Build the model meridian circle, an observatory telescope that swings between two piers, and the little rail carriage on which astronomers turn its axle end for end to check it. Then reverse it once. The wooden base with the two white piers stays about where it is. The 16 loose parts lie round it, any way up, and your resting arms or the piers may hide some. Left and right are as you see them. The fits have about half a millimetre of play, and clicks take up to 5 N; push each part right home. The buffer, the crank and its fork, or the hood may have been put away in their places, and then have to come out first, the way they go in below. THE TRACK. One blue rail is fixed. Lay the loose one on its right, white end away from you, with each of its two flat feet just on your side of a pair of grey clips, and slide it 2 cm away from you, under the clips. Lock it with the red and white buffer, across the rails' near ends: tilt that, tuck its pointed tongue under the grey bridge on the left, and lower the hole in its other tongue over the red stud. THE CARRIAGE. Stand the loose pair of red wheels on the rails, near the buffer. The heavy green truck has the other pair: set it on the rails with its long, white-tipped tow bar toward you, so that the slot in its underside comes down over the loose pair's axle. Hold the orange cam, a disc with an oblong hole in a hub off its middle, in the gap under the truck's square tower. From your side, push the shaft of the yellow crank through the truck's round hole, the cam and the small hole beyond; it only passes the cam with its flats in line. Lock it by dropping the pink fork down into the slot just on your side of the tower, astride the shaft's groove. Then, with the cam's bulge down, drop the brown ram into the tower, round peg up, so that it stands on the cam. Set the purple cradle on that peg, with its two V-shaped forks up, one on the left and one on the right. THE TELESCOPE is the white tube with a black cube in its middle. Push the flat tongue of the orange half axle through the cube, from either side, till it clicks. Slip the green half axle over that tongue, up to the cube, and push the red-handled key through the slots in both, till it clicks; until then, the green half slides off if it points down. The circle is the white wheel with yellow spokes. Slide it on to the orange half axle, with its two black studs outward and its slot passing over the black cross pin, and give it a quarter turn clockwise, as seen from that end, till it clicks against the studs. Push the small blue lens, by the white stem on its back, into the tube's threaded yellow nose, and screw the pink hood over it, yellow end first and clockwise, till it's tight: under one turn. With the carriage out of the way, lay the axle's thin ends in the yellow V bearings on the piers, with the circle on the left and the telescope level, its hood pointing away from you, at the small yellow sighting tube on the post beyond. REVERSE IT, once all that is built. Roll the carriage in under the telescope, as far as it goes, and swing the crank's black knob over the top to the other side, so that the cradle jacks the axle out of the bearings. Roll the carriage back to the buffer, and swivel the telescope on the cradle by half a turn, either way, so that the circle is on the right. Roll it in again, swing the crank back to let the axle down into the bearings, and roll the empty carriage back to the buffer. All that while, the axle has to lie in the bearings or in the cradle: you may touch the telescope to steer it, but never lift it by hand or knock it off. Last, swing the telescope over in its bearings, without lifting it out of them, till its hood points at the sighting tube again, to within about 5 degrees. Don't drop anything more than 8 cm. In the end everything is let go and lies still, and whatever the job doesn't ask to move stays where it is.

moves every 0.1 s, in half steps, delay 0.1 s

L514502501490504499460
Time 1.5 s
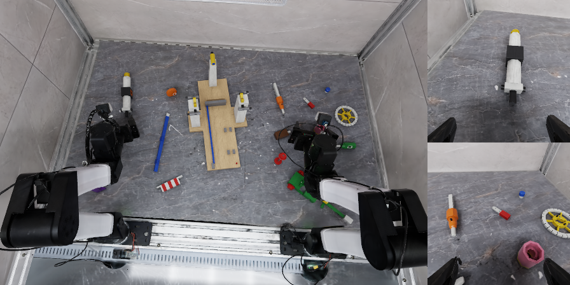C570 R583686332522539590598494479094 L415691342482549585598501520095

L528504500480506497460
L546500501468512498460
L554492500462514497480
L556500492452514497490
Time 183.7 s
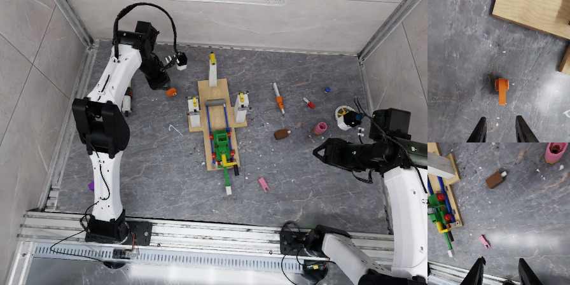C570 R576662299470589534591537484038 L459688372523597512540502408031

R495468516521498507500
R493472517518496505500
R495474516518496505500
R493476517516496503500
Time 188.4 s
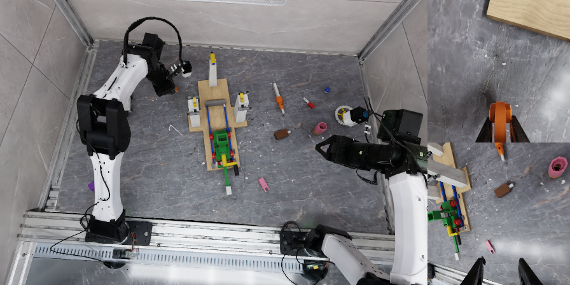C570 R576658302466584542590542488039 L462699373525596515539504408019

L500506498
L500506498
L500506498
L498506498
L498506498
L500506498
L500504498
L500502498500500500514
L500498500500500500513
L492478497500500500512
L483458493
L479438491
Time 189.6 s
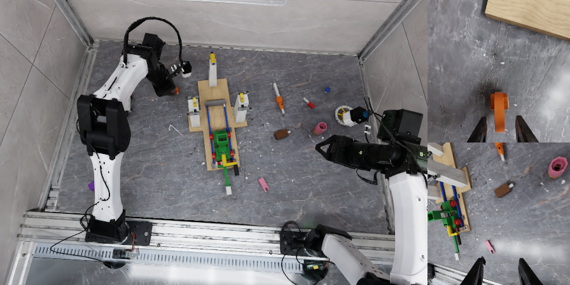C570 R576658302466584542590542488039 L462699373525596513539503408031

L477422492
L482436495
L488460495
L494484494
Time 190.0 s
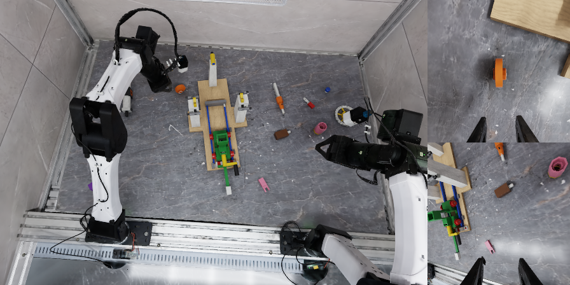C570 R576658302466584542590542488039 L460690372525596515540504408031

L496496496
L496496498
L496496502
L498496504
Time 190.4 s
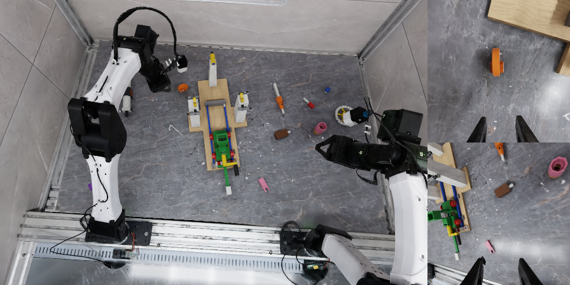C570 R576658302466584542590542488039 L459689371525596514539503408031

L498496504
hold
hold
hold
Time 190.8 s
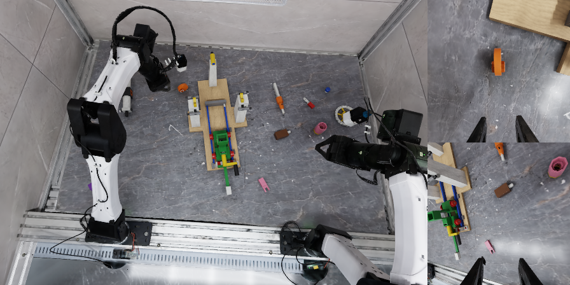C570 R576658302466584542590542488039 L459688371525596514539504408031

L515506507500500498500
L531510512500500496500
L541518517499500492500
L547536517495500492500
L551556514489500493500
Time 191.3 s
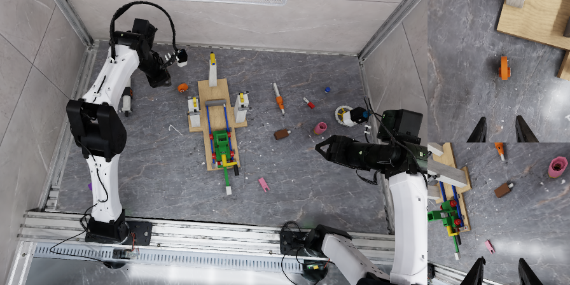C570 R576658302466584542590542488039 L461684375528594519538507408031

L551566512487500493500
L538558505488498495500
L526558498488498499500
L520556497490496501500
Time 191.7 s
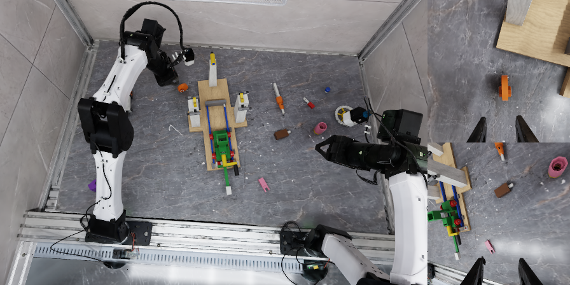C570 R576658302466584542590542488039 L467687377531593518537505407031

L518558499490498501500
L518564499490498501500
L514564499490498501500
L516562501492498501500
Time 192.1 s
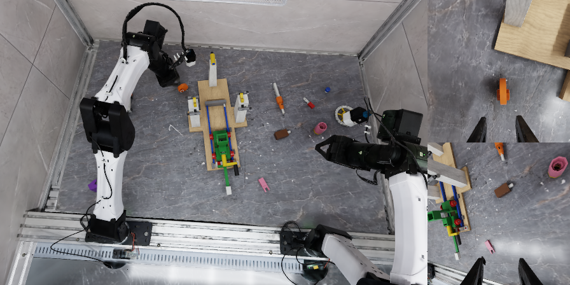C570 R576658302466584542590542488039 L468689377532593517538504408031

L516562501494498500500
L516564499492498501500
L516566497490498501500
L514558497490498501500
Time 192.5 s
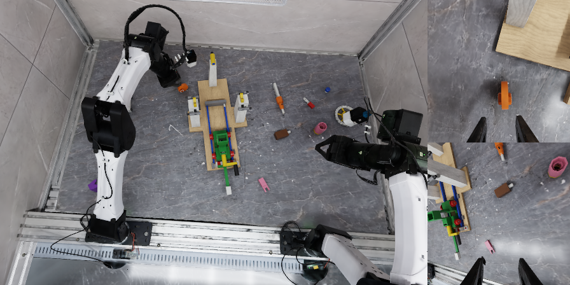C570 R576658302466584542590542488039 L469690378532593518538505408031

L514558495490498501500
L514552495492498501500
L512550497492498501500
L512550495492498503500
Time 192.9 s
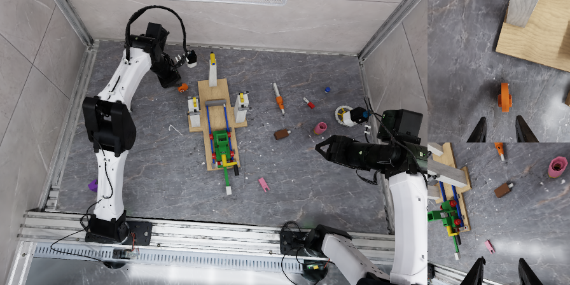C570 R576658302466584542590542488039 L469691378532593518538505408031

L512550493492498503500
L510546493492500503500
L504534494494500502500
L498518500
